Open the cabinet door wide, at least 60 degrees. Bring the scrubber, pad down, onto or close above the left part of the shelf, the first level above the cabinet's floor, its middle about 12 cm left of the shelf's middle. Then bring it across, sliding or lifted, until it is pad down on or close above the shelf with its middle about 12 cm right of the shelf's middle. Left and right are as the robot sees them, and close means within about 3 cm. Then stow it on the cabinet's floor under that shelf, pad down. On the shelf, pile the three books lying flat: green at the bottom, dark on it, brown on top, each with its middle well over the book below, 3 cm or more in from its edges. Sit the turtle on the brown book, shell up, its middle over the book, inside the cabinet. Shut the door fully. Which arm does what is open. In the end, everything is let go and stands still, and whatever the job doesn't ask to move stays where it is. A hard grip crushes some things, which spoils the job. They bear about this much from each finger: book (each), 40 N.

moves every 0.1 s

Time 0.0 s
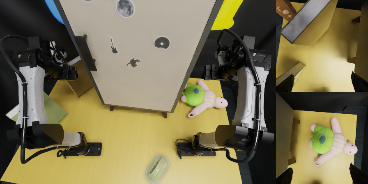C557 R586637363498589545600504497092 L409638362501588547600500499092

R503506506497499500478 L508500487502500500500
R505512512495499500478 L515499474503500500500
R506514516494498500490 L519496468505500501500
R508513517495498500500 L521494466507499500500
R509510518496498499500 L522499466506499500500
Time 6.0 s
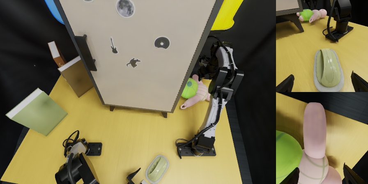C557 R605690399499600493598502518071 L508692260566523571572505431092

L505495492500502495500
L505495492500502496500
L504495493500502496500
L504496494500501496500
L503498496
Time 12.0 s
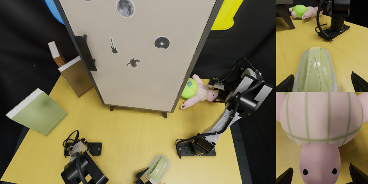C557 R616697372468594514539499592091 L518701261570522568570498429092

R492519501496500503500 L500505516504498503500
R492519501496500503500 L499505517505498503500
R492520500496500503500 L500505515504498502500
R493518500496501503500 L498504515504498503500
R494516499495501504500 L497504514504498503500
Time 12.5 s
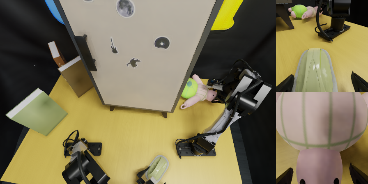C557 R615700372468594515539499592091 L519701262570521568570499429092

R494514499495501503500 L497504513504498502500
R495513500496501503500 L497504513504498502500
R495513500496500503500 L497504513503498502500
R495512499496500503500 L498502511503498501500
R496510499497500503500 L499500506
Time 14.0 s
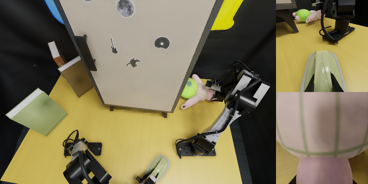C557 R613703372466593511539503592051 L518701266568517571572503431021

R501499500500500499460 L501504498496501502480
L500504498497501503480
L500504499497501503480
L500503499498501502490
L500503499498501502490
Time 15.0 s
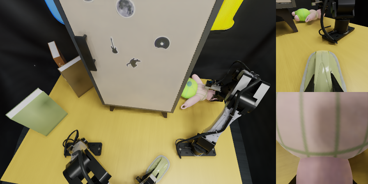C557 R613703372466593511539503592051 L519701266568518571572503430021

L500503499
L500503499
L500503499
L500503499
L500503499
R502478496502501498490 L499481500497500499490
R502457492504501495490 L498459500496500498490
R498437485508504490490 L490444511494499498490
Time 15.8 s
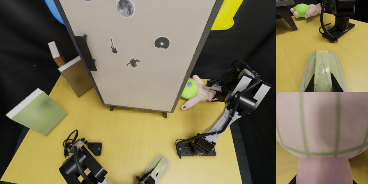C557 R614698369470595510540503592051 L517698266568527569570504429021

R495425485513507487490 L483434523494497495490
R485428477514510486490 L475432536494494494490
R477439470512512487490 L471436544494492494490
R476455471510511490490 L474447541494492493490
R478464476509511492490 L477455536495493492490
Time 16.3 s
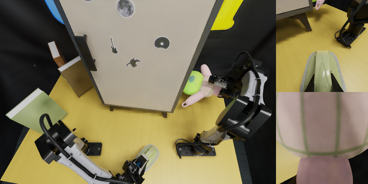C557 R609670360496595530547475584051 L504680278561543566573501432021

R481471478508510493490 L479460533497494493490
R485483485505507497490 L487467526501495492490
R486482484506507496490 L487466527501494492490
R484482482507507496490 L482466531502494494490
R482477478509507494490 L478462536501494494490
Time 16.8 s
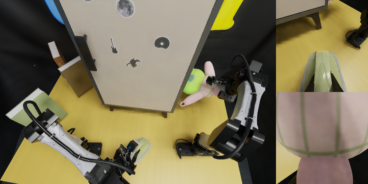C557 R604660353511591540551460576051 L494674287557553563576496435021

R486481484507506496490 L486466528503495492490
R487484483507506496490 L485468528504495494490
R487486481507507496490 L481470531505495497490
R484481476509507494490 L476466536503494496490
R488484483508506496490 L485469529504495494490
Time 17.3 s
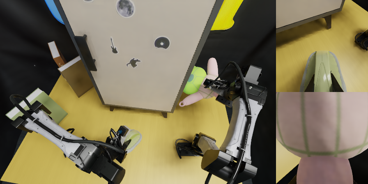C557 R599650345524583550550445566051 L484667296553560560578493438021

R490486482508506497490 L484471529505495495490
R491487479508506496490 L479472532506495498490
R488485475509506495490 L473468536505494497490
R491486481508505496490 L482470529506495495490
R494486480509506497490 L482470528506495495490
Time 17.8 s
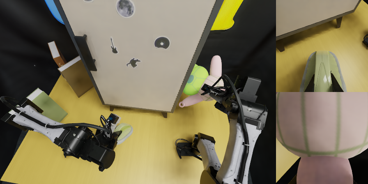C557 R594643335534573559548432556051 L474663304549565558580493441021

R496485477510506497490 L478469530506494496490
R494481471513505496490 L473465534505494496490
R495484479511504497490 L483465528506495494490
R496484479511502497490 L481466527507495495490
R499481475513501497490 L474468529507494498490
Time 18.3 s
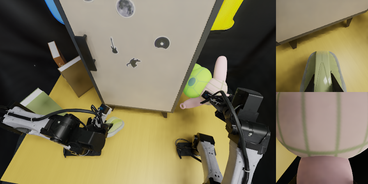C557 R591639325538563567544423546051 L462660311544570556583493444021

R499477467517501497490 L467466532507493499490
R507476477516505498490 L479468525508495496490
R510476477516507500490 L477469523509495498490
R508479475514501500490 L470470525510493500490
R507478469517498499490 L462467529510491500490
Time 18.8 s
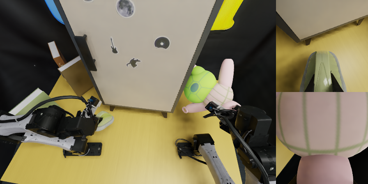C557 R591633315537550578540415535051 L450656317538574556586495449021

R507479477515500500490 L473469524510493498490
R509481477514499501490 L471469522512494500490
R509484476513495500490 L466468522514493502490
R510483474514494501490 L462466523515491502490
R511481472516492501490 L461462523518490502490
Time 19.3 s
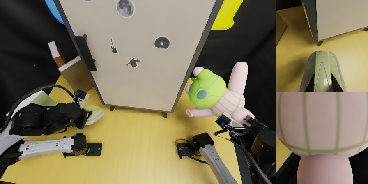C557 R594627305529535589538410523051 L439650321532572561590497457021

R511483474515489501490 L460459522519489504490
R508487482511491500490 L470463518517492504490
R504490486509488499490 L473459521519490504490
R499492490507485497490 L474455525522487504490
R488495494505479497490 L474449531524484504490
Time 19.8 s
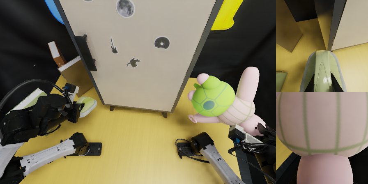C557 R596624299513523596534408518051 L432640328524561575594503467021

R478498498502476498490 L474449534524483505490
R479499500500482498490 L478462523517488507490
R474504503498480498490 L483469519513492509490
R468507506496478499490 L486467522513491507490
R461515508493474498490 L484467524513489505490
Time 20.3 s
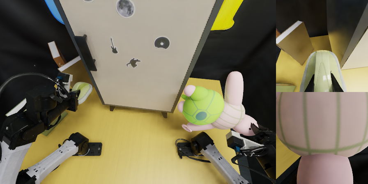C557 R589626300490526596526408528051 L429629338516547587597510477021

R458520509490473498490 L483472520511489505490
R457523508489473498490 L483478511508490504490
R457525506488474498490 L484483506505491504490
R458528505486475498490 L484485504505490503490
R458528504485475498490 L484484504505490502490
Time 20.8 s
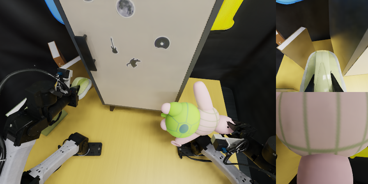C557 R575637303463542583511413548051 L429627341514544589597512479021

R460529503483476498490 L483484503505490502490
R461529503481478497490 L483484503505490502490
R462530503478480496490 L484485503505491502490
R463532503477482496490 L485490503504491502490
R464532501476484496490 L487494502503492503490
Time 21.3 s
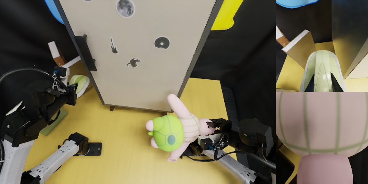C557 R563651304449564558488428569051 L427623342511541591598513483021

R465532499476486496490 L490497502501494502490
R464532497475487496490 L493498501501496502490
R465533494475488495490 L498499500
R465532490475489495490
R465531486475490495490
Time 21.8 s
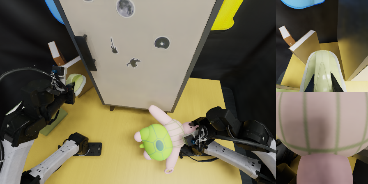C557 R551665303451582529469452582051 L424622342505540592598516488021

R464530481476490496490
R465531478476492496490
R476522482481497497490
R478522480481498496490
R474522476481495497490
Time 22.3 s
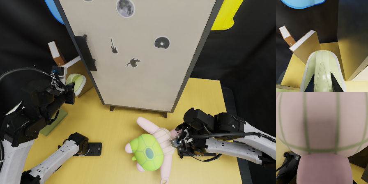C557 R540675298455589506457473586051 L424622342505540592598516488021

R476522476482495496490
R479526474482495494490
R479528473482496494490
R483526474483496494490
R488526475485497494490
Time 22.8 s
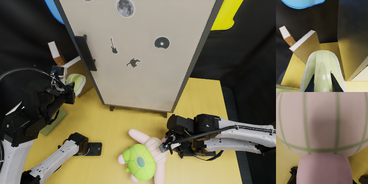C557 R532686291464593489451491587051 L424622342505540592598516488021

R489524477486497496490
R493518481489498497490
R498518486491498498490
R499517489493498500490
R499513491494498501490
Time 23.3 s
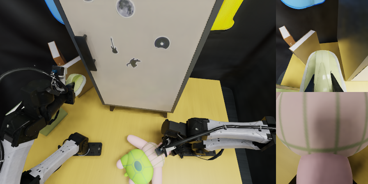C557 R530695287468593483450498587051 L424622342505540592598516488021

R500512491494498500490
R498510492494498501490
R499510492494498500490
R500510492495498500490
R499507493495498500490
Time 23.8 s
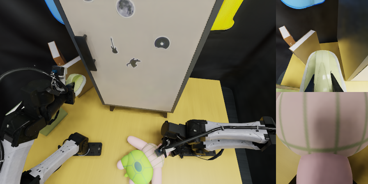C557 R530698287467593483450498587051 L424622342505540592598516488021

R499507493495498500490
R499507493495498501490
R500509492495498500490
R500506492495498500490
R499503493495498500490
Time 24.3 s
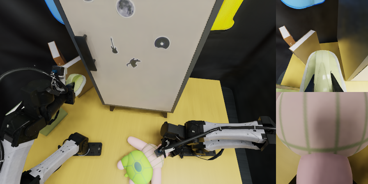C557 R530701287467593482450499587051 L424622342505540592598516488021

R500502493495498500490
R500502493495498500490
R500502493495498501490
R500502493496498501490
R500501494496498500490
R500500496
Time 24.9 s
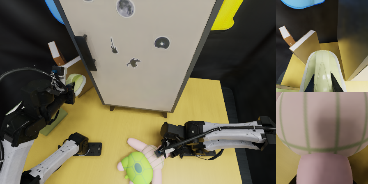C557 R530701285467592479449502586051 L424622342505540592598516488021

R500499498
R499499499
hold
hold
hold
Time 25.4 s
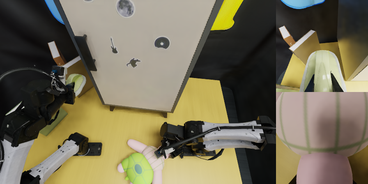C557 R530701285468592477448503586051 L424622342505540592598516488021

R500500501501500500532
R500499501501500501532
R500500501501500500525
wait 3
R497496502501501501500
R494492503502501503500
R496484504502501503500
